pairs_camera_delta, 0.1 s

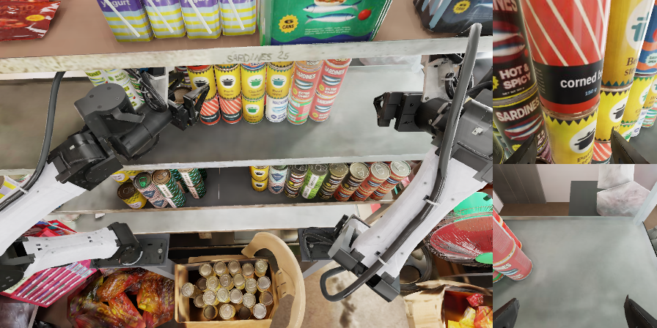R 308 -124 529, -3 -46 89, 100 -2 2, 92. L -112 -166 550, 58 -69 43, 82 50 -29, 62. Camera 839, -2 -48 -88

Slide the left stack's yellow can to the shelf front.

L: position x=+4 y=-9 z=+4 rotation rx=+0.1 ry=+0.2 rz=-0.7 grip=-1
